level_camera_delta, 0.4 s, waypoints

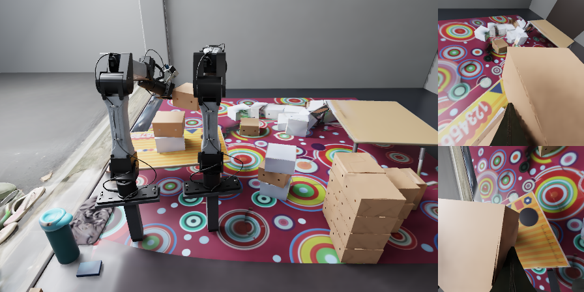R -60 405 1122, -22 84 49, 89 38 -25, 0. L -189 416 1175, 67 56 49, 70 -25 -66, 0. Camera 822, 0 50 87, 100 0 0

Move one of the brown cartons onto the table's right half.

R528511524500508506500 L590493513501531491500
